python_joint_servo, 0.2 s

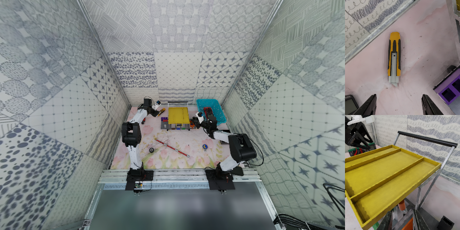R joints 9 93 42 36 -36 -10, 420 -139 168, 67 70 -23, 72 -69 0, 25. L joints -5 118 99 -31 14 35, 544 217 141, 59 -30 -75, -64 -75 -20, 58. Camera -113 57 887, 63 -1 -77, -1 -100 0
right.servo_j([0.161, 1.631, 0.729, 0.636, -0.634, -0.179])
right.gripper.move(0.025)
left.servo_j([-0.091, 2.055, 1.733, -0.536, 0.242, 0.608])
left.gripper.move(0.058)

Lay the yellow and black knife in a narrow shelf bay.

right.gripper.move(0.026)
left.servo_j([-0.024, 2.343, 2.102, -0.704, 0.369, 0.524])
